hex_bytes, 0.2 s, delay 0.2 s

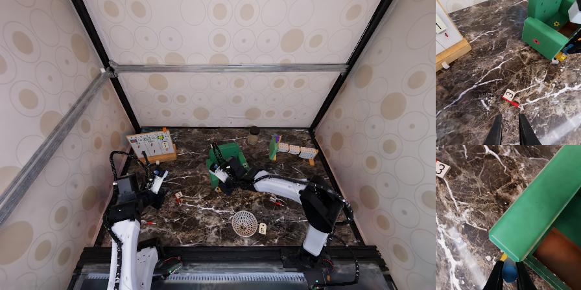R 21 810 420, -45 83 31, 56 0 83, 13. L -216 706 345, 35 67 65, 88 1 -48, 20. Camera 884, 0 77 64, 100 -1 0

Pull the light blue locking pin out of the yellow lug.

7FC7FE7F5800800800FFF800800800800800800C92
